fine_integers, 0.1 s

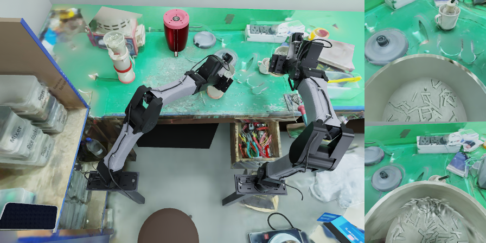R 453 -378 259, 83 -5 -56, -6 -100 0, 83. L 466 -160 135, 59 -58 -56, -71 -71 0, 92. Camera -166 27 892, 46 0 -89, 2 -100 1
45322,-37787,25871,27536,-799,14596,8279,46642,-16038,13471,23123,-9550,12213,9166

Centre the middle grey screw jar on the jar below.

45320,-37785,25892,27531,-798,14605,8038,46641,-16037,13469,23119,-9539,12224,8666
